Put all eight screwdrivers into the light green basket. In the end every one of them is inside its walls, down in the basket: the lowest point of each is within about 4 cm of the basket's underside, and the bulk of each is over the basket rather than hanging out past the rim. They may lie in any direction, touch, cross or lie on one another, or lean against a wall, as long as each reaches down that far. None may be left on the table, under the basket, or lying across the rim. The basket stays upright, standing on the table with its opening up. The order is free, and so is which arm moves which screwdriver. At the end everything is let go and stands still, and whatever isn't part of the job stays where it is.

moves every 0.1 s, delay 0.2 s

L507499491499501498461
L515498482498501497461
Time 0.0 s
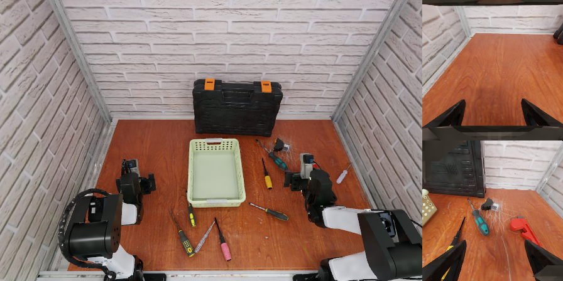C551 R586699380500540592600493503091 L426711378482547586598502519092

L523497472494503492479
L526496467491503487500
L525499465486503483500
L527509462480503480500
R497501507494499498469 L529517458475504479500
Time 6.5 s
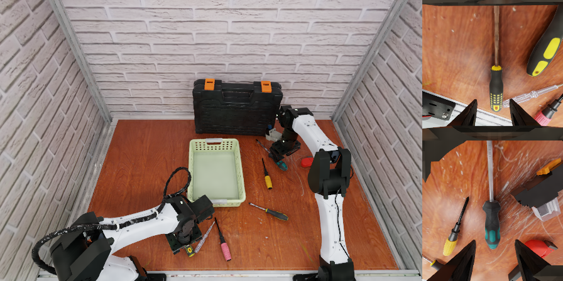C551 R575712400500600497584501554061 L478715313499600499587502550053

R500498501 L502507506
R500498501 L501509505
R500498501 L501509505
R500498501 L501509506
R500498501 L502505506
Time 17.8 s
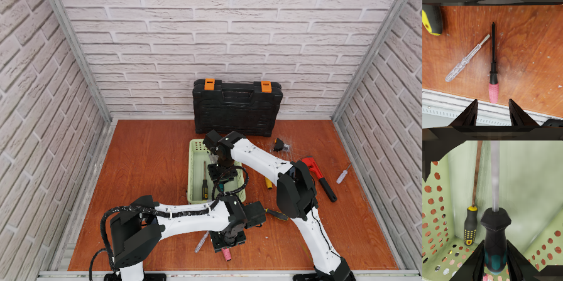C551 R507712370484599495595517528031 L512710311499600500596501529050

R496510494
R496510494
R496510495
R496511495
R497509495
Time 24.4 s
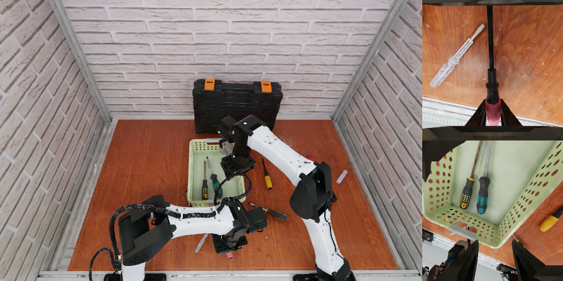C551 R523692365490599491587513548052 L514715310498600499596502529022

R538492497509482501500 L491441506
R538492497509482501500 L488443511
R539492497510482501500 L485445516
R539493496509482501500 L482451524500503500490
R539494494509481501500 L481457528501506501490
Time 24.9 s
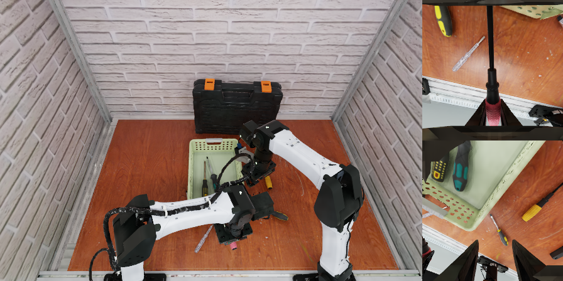C551 R540693360495599491577510563052 L515696313500600499595500530022

R539495494508481501500 L480471534501512502490
R539496492508481500500 L481483538502516503490
R538498491507481500500 L482497540502519504490
R537500489507481499500 L484502542502521504490
R532503484507481499500 L486502543503522503490
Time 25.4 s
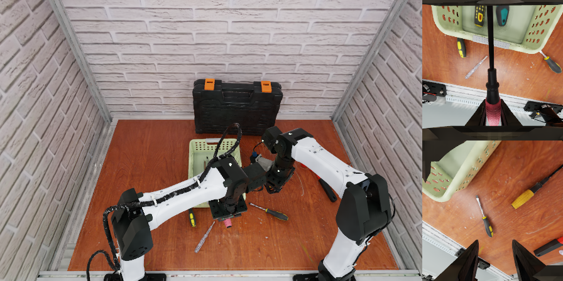C551 R557695355497600493564507576052 L511685326499600501597500524022

R529506480506481499500 L489501545503523502490
R513508477506483499500 L490500545504523501490
R499510477506485500500 L491500546504523501490
R489513481506488500500 L491501547504523501490
R486514485506491501500 L492500549503523501490
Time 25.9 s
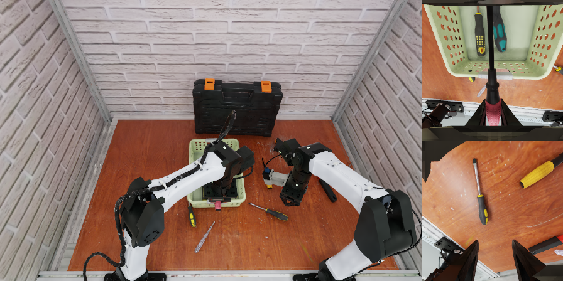C551 R569701345501600493549505587052 L505690342493600501600507502022

R490514494506495501500 L492501549503522502490
R494515500506498502500 L491501549503522502490
R496513504506500502500 L490501546502522503490
R497512505506501502500 L489501546501522504490
R497506506505501502500 L488503545500522504490
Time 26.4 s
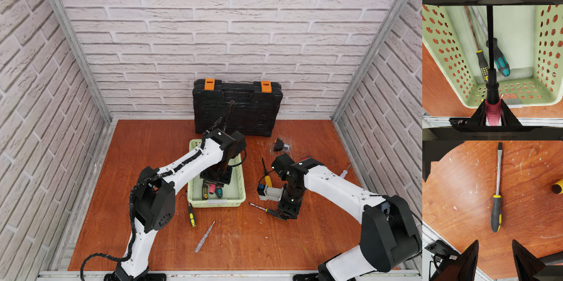C551 R565709338503600494540505592052 L502695360490599504597511479022

R497502505504500501500 L486505543499521505490
R497499504504500501500 L485509538499517504490
R498498502 L486511534499514503490
R499498501 L487513527500510502490
R499498501 L490513522501507500490
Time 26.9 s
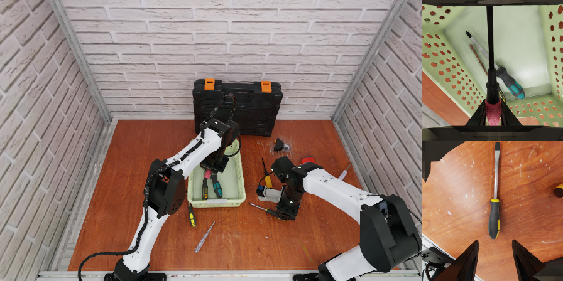C551 R565712339501600497540502592052 L499701377485599505590515459022

R499498500 L494506516502504499490
R499497500 L497507514503503498490
R500497501 L498510511502502498490
R500497501 L497511509
L497509509
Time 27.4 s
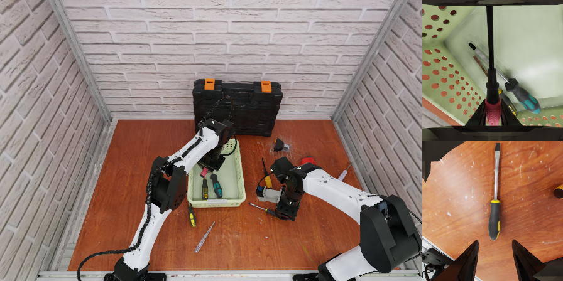C551 R565712339501600498540501592052 L496707382484599504587516453022

L497507509502500498490
L497507508502500498490
L498505507
L497505507
L498504508503501498490
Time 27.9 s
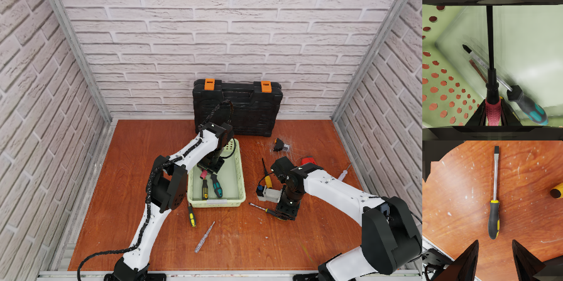C551 R565711339501600499540501592052 L495712382484599504586516452022

L497505507
L497501507502500498490
L498496508503500498490
L499494507502500498490
L499494507502500498490
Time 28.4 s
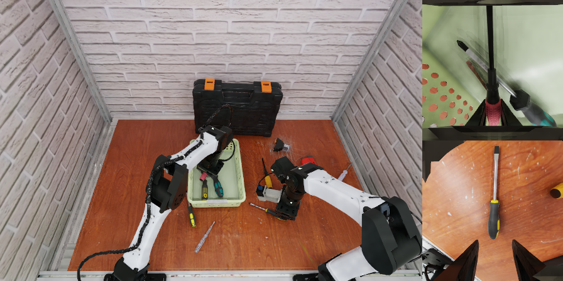C551 R565711339501600499540501592052 L495716382483598504586517452022

L499494507502500498490
L499494507502500498490
L499494506502500498490
L500494506502500498490
L502494504502500498490
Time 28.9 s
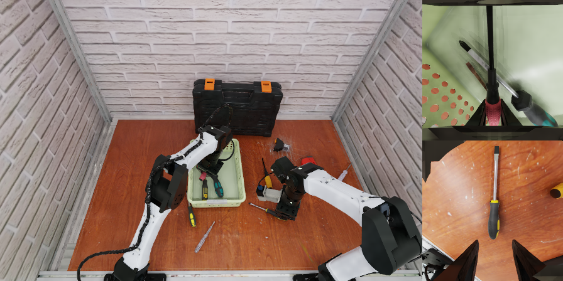C551 R565711339501600499540501592052 L494716383483598504586517452022

L503494503
L502496501
L502496500
L501497500
L501497499
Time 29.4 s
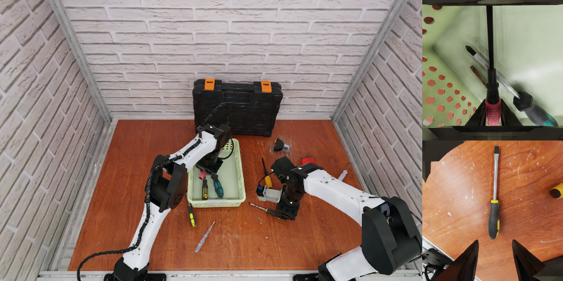C551 R565711339501600499540501592052 L494715384484599505586516452022

L501497499
L501497499
L501497500
L500497500
L500497500
L500498500
L500498500
L500498500
L500498500
L500498500
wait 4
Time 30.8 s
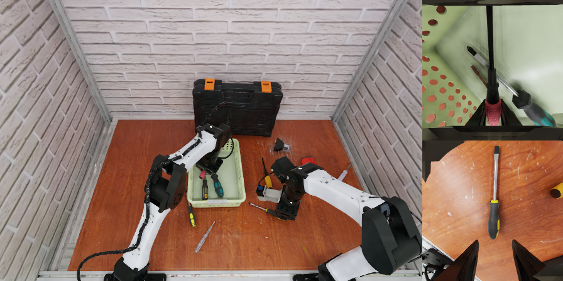C551 R565711339501600499540501592052 L495714384485599506587516453022

R497508500500502500500 L500501499500500500514
R495515500500503500500 L500501499500500500513
R495516500499503500500 L500501499500500500511
R495518500499503500500 L499502499
R496519501499503500500 L499503498
R497519500499503500500 L499503498
R497518500 L500503499
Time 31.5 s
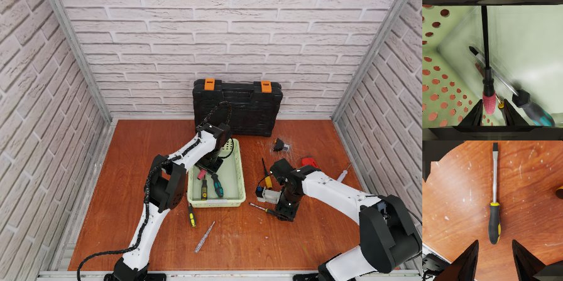C551 R564715339501600500543500590052 L495714385485599507587516453034

R496516500 L500502499
R497515500 L500502499
R497516499 L500502499
R497516499 L500502499
R498513499
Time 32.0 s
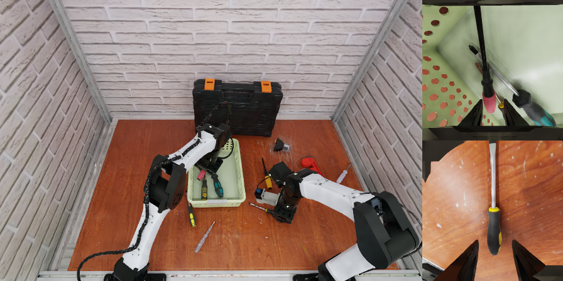C551 R564719339501600500544500590052 L494714384485599507587516453034

R498509499
R498507498
R498507498
R498507497
R499506497
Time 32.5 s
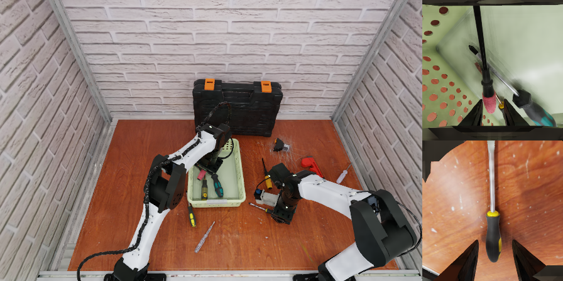C551 R564721340500600500544500590052 L494714384485599507587516453034

R499505497
R499503498
R499502499
hold
hold
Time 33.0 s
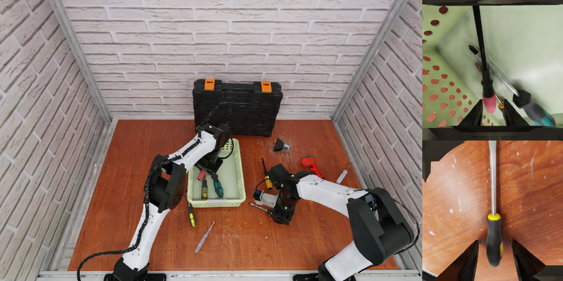C551 R563722340501600499544501590052 L494714384485599507587516453034

hold
R500500499499500500460
R500500499499500500460
R500500499500500500467
R500500499500500500478
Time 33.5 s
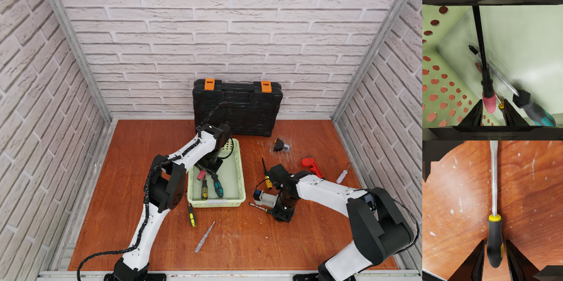C551 R563722340501600499544501590028 L494714384485599507587516453034

R500500499500500500478
R500500499499500500478
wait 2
R500488499500500500490
R500477499
R499462500502501500490 L501489499
R497450503505502501490 L502476499
R496443505507504501490 L502462498
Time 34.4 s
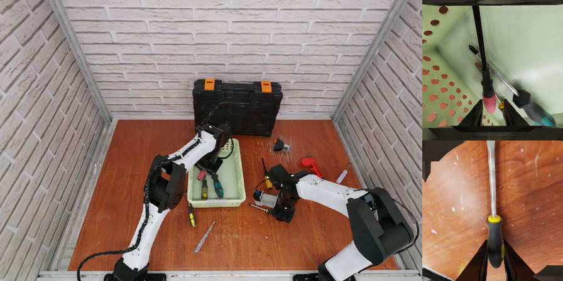C551 R563721339502600497545502590023 L494714384485599507587516453034

R498445503506506499490 L502454498501499499500
R497448501504509497490 L496456492501498499500
R496449501504510496490 L491459486500496499500
R491450503504512495490 L483461480501495498500
R489452506505513495490 L478453480505493496500
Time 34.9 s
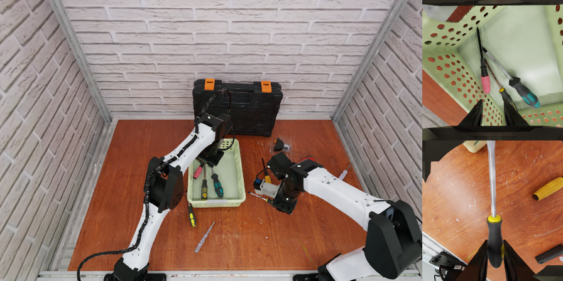C551 R559701341500600505550496587023 L494701384486599507587515453034

R483460509504513495490 L471456478508493494500
R479469511503514494490 L466464481511492493500
R475479513503514494490 L463479485511491493500
R472485515504514494490 L465488490512492493500
R470489517505514495490 L468493493513492493500
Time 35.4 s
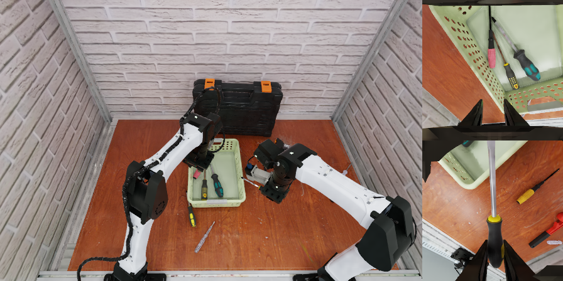C551 R550688345503600509559491580023 L484690372488599507590514458034

R469491519505514495490 L469494493514493493500
R468491520506514495490 L469492493514494494500
R469491520506514495490 L468490493515494494500
R469493520506514494490 L467491494515494494500
R470494520506513494490 L466492492514495495500
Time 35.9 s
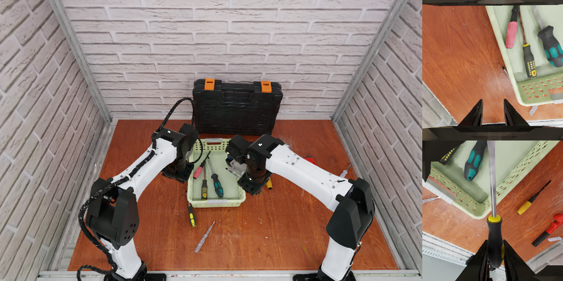C551 R534687352510599511568485572023 L468691362491599513594512468034

R474502520506513493490 L466493492514495496500
R478509519505513492490 L467493492514496497500
R486518518505512492490 L467494492513496498500
R491525517506512492490 L467493492513496498500
R499528514506510492490 L469493494512497498500
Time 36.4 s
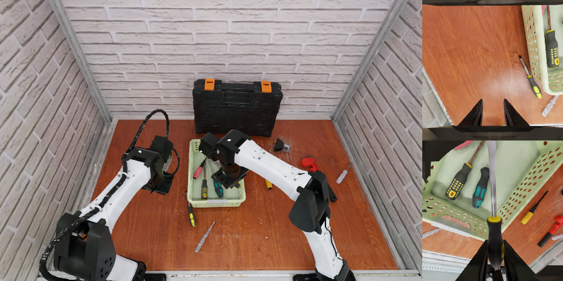C551 R518691360516598513577479561023 L453691353494597522597512478034

R500527515507509493490 L472493494511498499500
R501525516507507495490 L477493497509500499500
R504524514506505496490 L481494498508501500500
R505517511505503496490 L488494502507502500500
R505515511504502497490 L490494503506502500500
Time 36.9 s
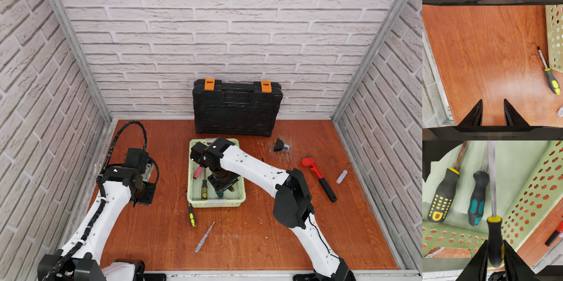C551 R517705363526596513581471551023 L440691345493595530598512485034

R505513512504501498490 L490494504506502500500
R506512510504501497490 L490494504506501500500
R507511509503501497490 L494494505505501500500
R507509510503501497490 L497493507505501500500
R508509510503501497490 L498493508505501500500
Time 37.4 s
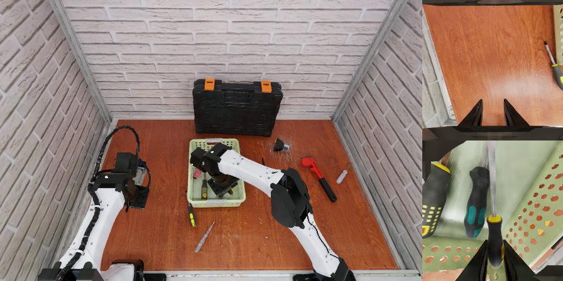C551 R517711363527595513581470550023 L436692343493595530598512484034

R507507509503501497490 L498493508505500500500
R508507509503500497490 L498493508505500500500
R508507510503500497490 L498493508505499500500
R508507509503500497490 L498493507505499500500
R508504510503500497490 L499494506504500500500
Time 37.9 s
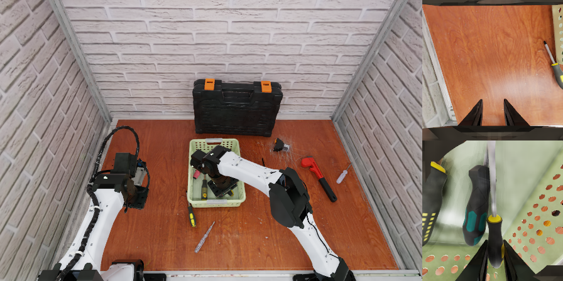C551 R517714363527595513581470550023 L436692343494595531598512483034

R508504509502500497490 L500495505503500500500
R508503508502500497490 L500497503
R508503507501500497490 L500498502
R508503507501500497490 L500498501
R508503507501500497490 L500498501
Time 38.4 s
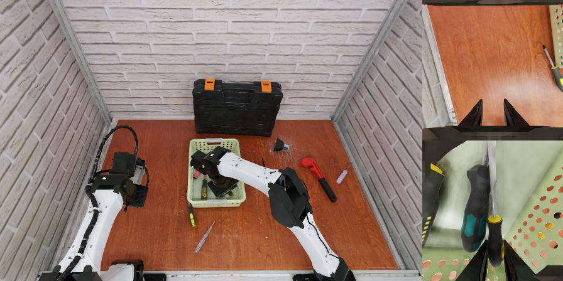C551 R517715364527595514581470550023 L436691345494594534598512484034

R507502507501500497490
R505501504
R501499501
R500496500
R498496499
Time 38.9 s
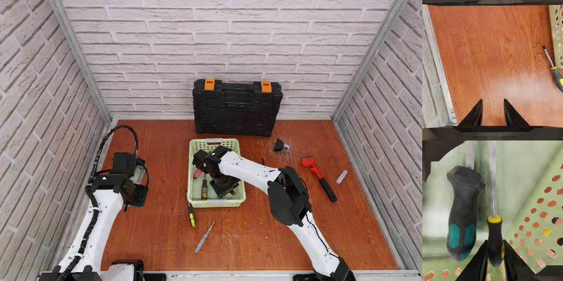C551 R520716366530594514581467549023 L436690345494594535598512484034

R498496499
R498496499
R498496499
R498497499
R498497499
R499497500
R499497500
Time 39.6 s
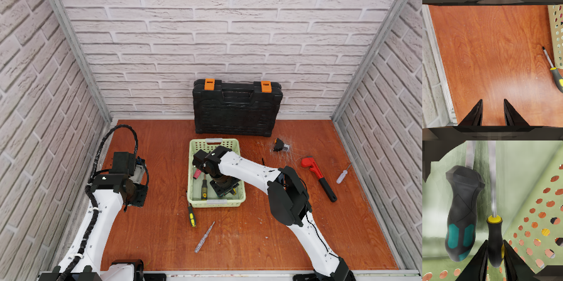C551 R520716366530594515580467549023 L436690345494593535598513484034

R499497501
R499497501
R500498501
hold
hold
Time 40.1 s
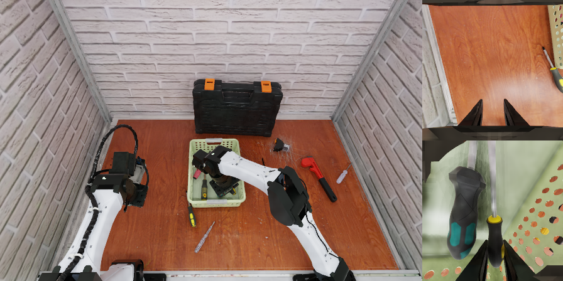C551 R519716366530594515580467549023 L436690345494593535598513484034

R500499500500500501514
R500499500500500501513
R500499500500501501512
hold
hold
hold
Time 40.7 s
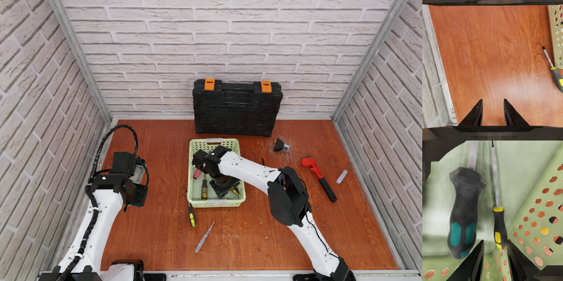C551 R519716366530594515580467549035 L436690345494594535598513484034

R498488499501500502500
R495476497502500503500
R493462496505500505516
R491452495507500508516
R493447495508501509508
